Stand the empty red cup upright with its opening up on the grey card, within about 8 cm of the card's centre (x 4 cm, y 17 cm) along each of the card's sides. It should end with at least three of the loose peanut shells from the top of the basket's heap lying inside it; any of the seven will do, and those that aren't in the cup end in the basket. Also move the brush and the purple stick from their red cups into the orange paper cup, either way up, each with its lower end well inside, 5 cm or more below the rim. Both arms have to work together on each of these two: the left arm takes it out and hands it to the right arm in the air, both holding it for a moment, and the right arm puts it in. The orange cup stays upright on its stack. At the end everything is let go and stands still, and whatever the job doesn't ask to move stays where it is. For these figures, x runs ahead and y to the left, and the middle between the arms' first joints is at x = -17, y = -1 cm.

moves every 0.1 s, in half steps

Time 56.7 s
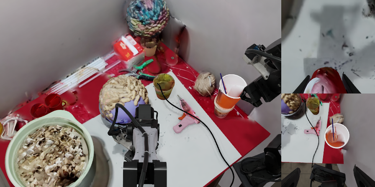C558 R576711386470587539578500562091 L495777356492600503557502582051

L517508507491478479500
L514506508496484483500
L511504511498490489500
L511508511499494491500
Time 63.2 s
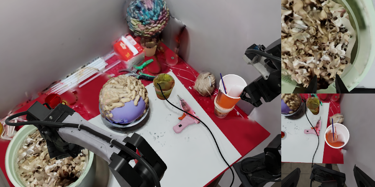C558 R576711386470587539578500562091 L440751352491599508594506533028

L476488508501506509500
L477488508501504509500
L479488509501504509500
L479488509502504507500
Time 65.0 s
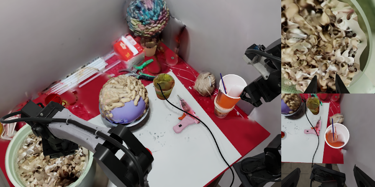C558 R576711386470587539578500562091 L436757353496600502597503524028

L502518494497502492500
L501516496496500494500
L501514496498498495500
L501514496498498495500
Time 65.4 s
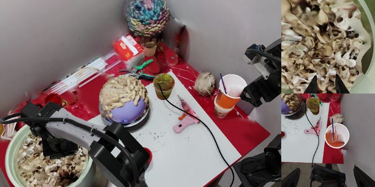C558 R576711386470587539578500562091 L436759353499600500597501523028

L501512496
L501510496
L502506494
L502506494
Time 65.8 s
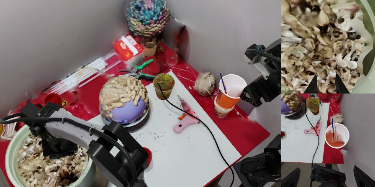C558 R576711386470587539578500562091 L436760353499600500597501523028

L502506494
L502506494
L502504494
L504504495499500497495
L503504497499500497495
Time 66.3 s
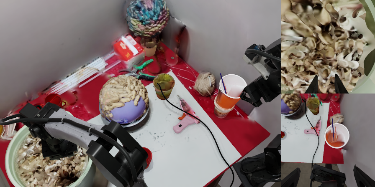C558 R576711386470587539578500562091 L436760353499600500597501524025

L503504497499500497494
L503502497499500497494
L505502498499500497494
L504502500499500497494
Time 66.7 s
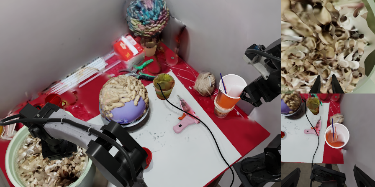C558 R576711386470587539578500562091 L436761353499600500597501524016

L504502500499500497494
L503500499498500499494
L502500501500500500495
L502500501500500500495
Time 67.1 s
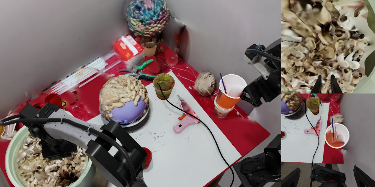C558 R576711386470587539578500562091 L436761353500600500597500524014

L502500501500500500495
L503500499500500500507
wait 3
L502490501501500503500
L502480501504500506500
L504454500509500514500
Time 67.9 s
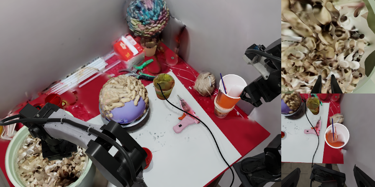C558 R576711386470587539578500562091 L436760353499600500597501524014

L506428500517502524500
L530418501520508525500
L551426502519514522500
L574456503515520512500
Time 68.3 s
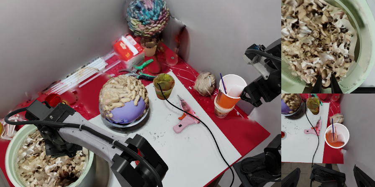C558 R576711386470587539578500562091 L440748352486598510597512522014

L587478508511524504500
L593490510509526499500
L594494511510528497500
L594496511510528497500
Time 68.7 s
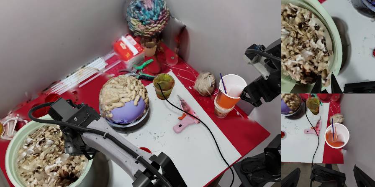C558 R576711386470587539578500562091 L454746353486598515599513508014

L596498512510526495500
L567498509508518497500
L567498509507516494500
L576502508507518494500
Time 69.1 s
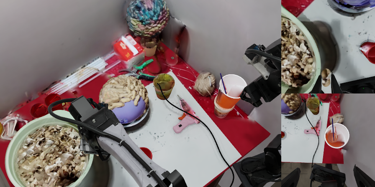C558 R576711386470587539578500562091 L466746354489598518599512495014

L591502508507522494500
L567498505508512495500
L565500504507512494500
L576502504507514494500
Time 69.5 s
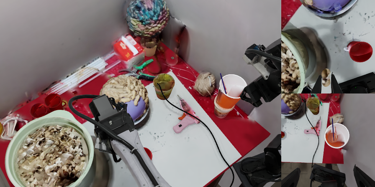C558 R576711386470587539578500562091 L477746355492597522598512483014

L591504503507518494500
L566502500507510494500
L560516500502508494500
L565532499498510495500
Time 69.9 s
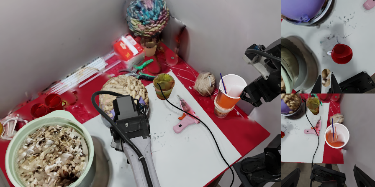C558 R576711386470587539578500562091 L490747356498597525595510472014

L556530500499508497500
L533544502496500499500
L518560503494496500500
L513562499491498501500
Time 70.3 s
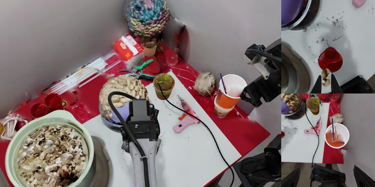C558 R576711386470587539578500562091 L496755356500597523594507467014

L508558497487498501500
L503554499484498502500
L500548500484498502500
L501538498487498501500
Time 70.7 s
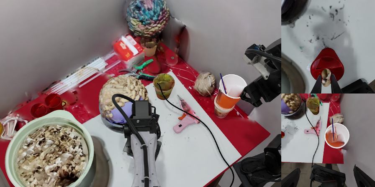C558 R576711386470587539578500562091 L497764356500599512594504467014

L500530500489498502500
L500528500489498502500
L500526500489500502500
L500522500491500501500
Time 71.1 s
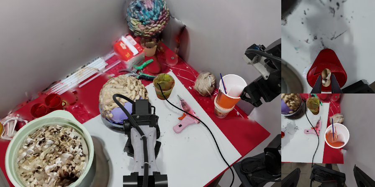C558 R576711386470587539578500562091 L497768356501600505595501467014

L500520500491500501500
L499516502
L499516502495500502500
L500514504495500502500
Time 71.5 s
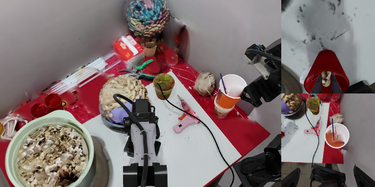C558 R576711386470587539578500562091 L497770356501600500595499467014

L499512502
L500506504
L500502504
L500502504
L500502504
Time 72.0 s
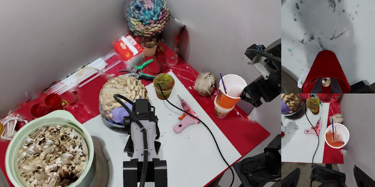C558 R576711386470587539578500562091 L497771355501600498595499467014

L500502504
hold
hold
hold
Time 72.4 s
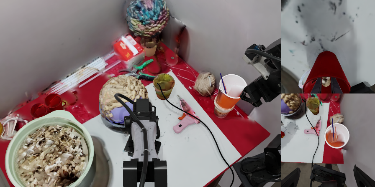C558 R576711386470587539578500562091 L497771356500600499595500467014

hold
hold
L500500500500500500514
L500500500500500500506
